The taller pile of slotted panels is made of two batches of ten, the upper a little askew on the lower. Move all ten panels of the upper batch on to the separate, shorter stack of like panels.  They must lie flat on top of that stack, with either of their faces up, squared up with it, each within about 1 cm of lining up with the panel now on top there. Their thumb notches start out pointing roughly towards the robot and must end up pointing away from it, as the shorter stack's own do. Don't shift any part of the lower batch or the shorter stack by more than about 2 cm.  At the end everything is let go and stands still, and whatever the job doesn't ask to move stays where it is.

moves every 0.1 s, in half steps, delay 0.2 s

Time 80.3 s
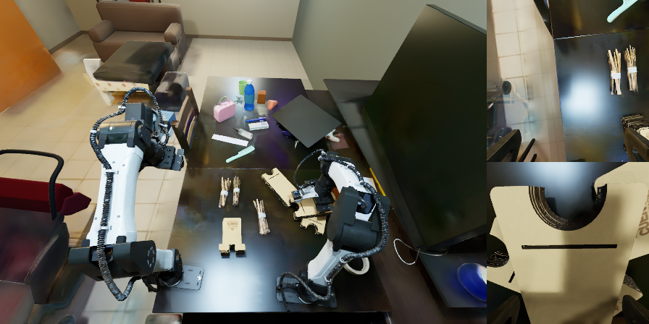C550 R580684349500600499487501599093 L442629355505590544600499490094

hold
hold
R500502500
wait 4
R501500502
R501502502
R501504502
R501506502
R500510500
R500510500
R500510500
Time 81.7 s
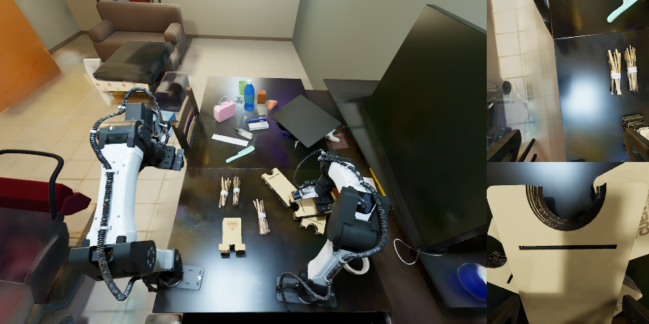C550 R580685349500600500487501599093 L442629355505590544600499490094

R501510502
R500510500
R500510500
R500510500
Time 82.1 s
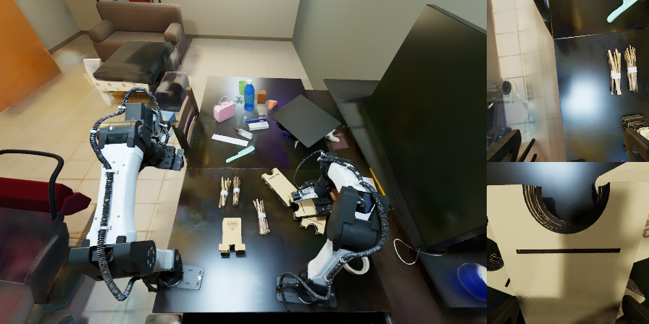C550 R580686349500600499487501599093 L442629355505590544600499490094

R500510500
R500510500
R500510500
R501508502
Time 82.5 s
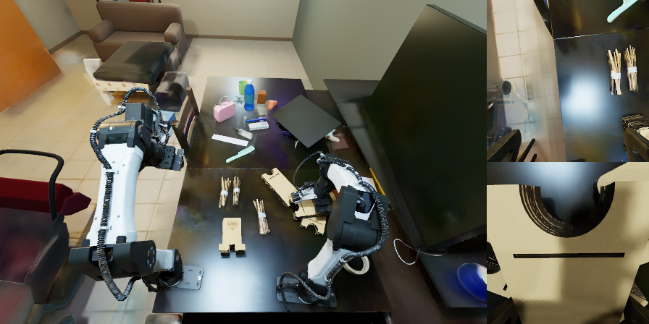C550 R580687349500600499487501599093 L442629355505590544600499490094

R500508500
R500510500
R500510500
R500510500
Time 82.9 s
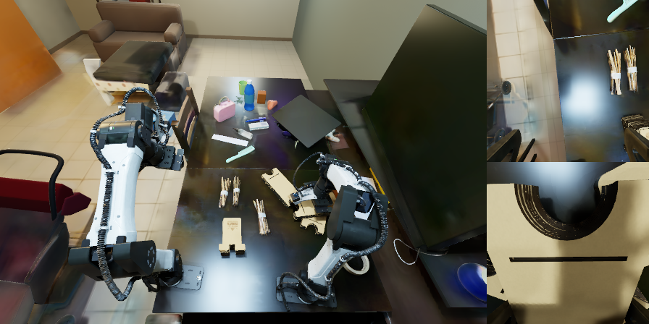C550 R580688349500600499487501599093 L442629355505590544600499490094

R501510502
R500510500
R500510500
R500510500
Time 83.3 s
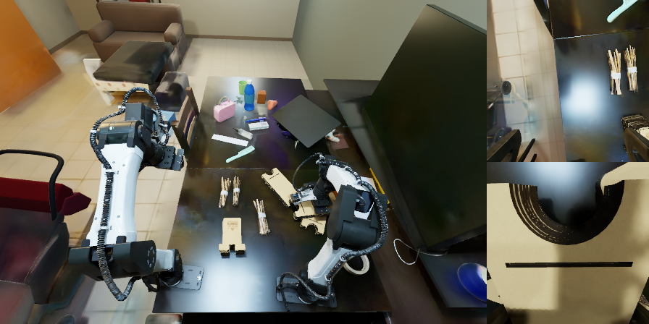C550 R580690349500600499487501599093 L442629355505590544600499490094

R500508500
R501510502
R500510500
R500510500
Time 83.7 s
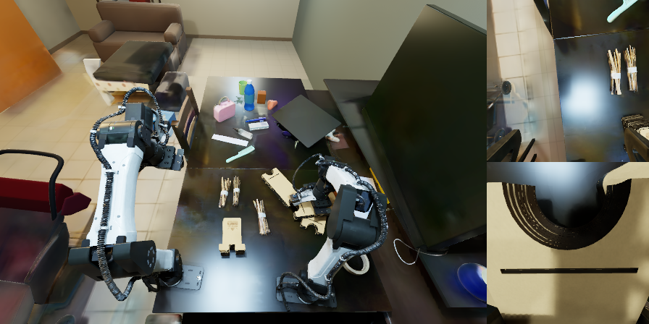C550 R580691349500600499487501599093 L442629355505590544600499490094

R500510500
R500508500
R500506500
R501504497
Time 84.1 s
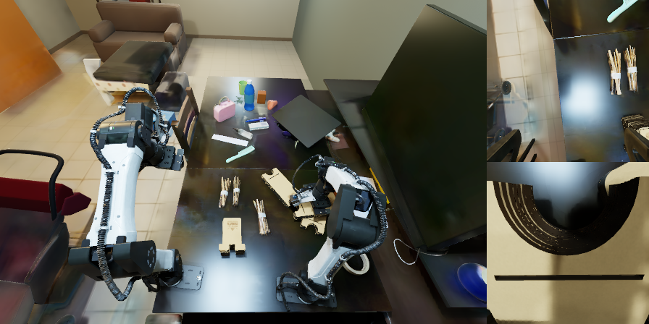C550 R580692349500600499487501599093 L442629355505590544600499490094

R500504500
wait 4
R499502498
hold
hold
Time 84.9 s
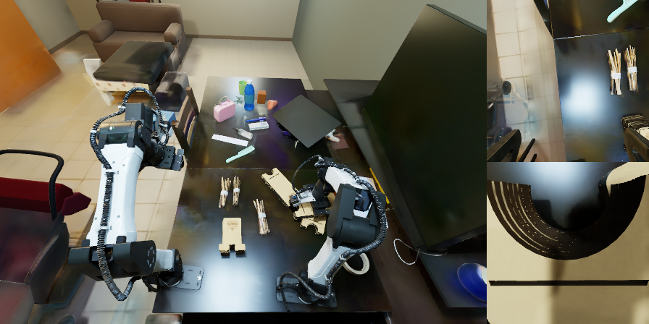C550 R580693349500600499487501599093 L442629355505590544600499490094

hold
hold
hold
R500500500500498500482
R500500500500498500482
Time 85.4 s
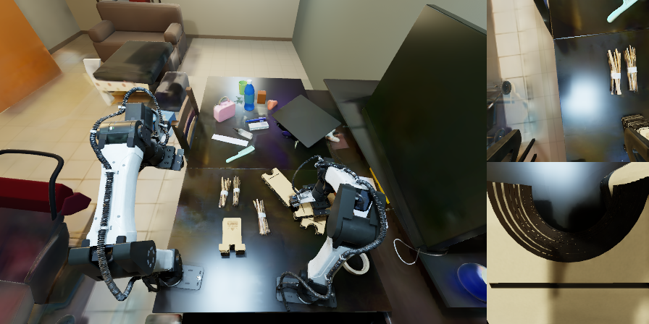C550 R580693349500600499487501599093 L442629355505590544600499490094

R500500500500498500486
R500500500500498500487
R500500500500498500487
R500486500
R500472500
R500444500
R500416500
R501382504500506500490
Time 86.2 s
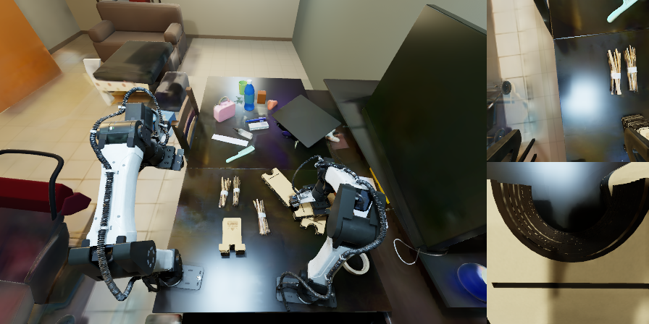C550 R580692349500600498487502599090 L442629355505590544600499490094

R499362504502516499490
R489374504502530499490
R477394501500542500490
R463428504496550501490
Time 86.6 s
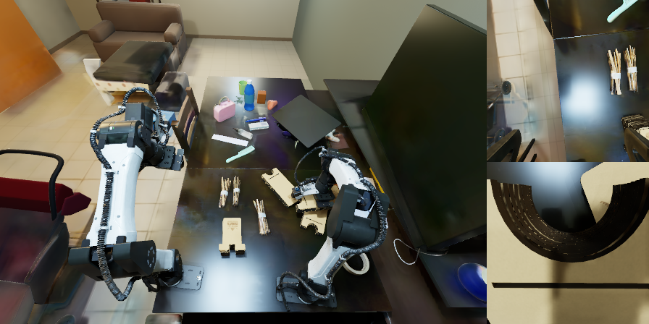C550 R581678353501600500491500600090 L442629355505590544600499490094

R457448516496554501490
R453466530496558501490
R451478542498560501490
R449476549500560500490
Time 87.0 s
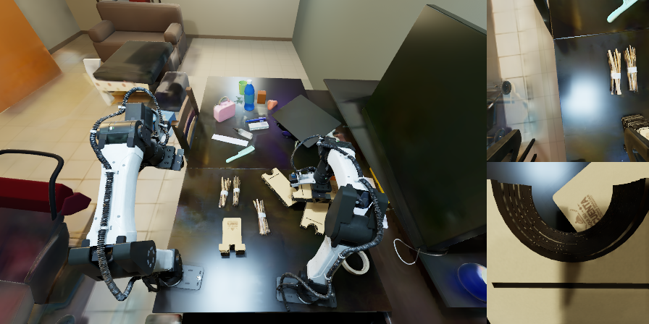C550 R576672356501600499509501600090 L442629355505590544600499490094

R446472554502562499490
R447468556502562499490
R446470554502562499490
R449472549500562500490
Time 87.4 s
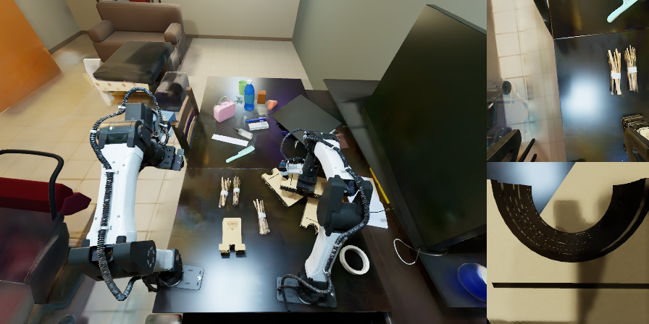C550 R566673367501600498537501593090 L442629355505590544600499490094

R451472544500562500490
R457472535500562500490
R461470530500562500490
R471474520500562500490
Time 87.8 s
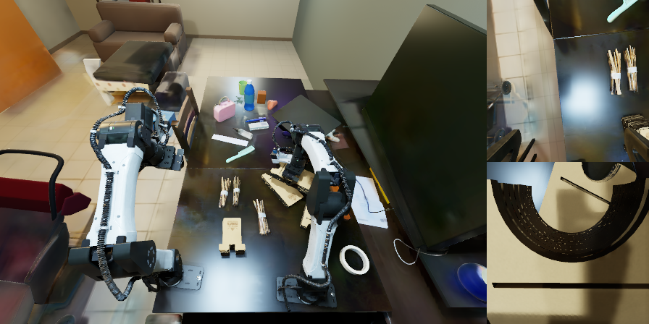C550 R558673377501600499559500581090 L442629355505590544600499490094

R477480514500560500490
R488504502498550501490
R494520496500536500490
R497530497500526500490
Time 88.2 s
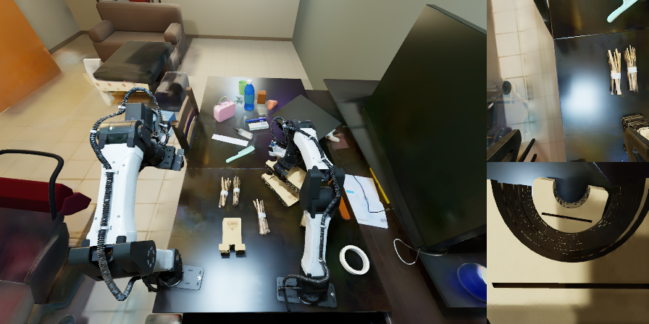C550 R553674381501600498578500563090 L442629355505590544600499490094

R497528503504518501490
R497500516513512500490
R496496518515508499490
R497492516513506500490
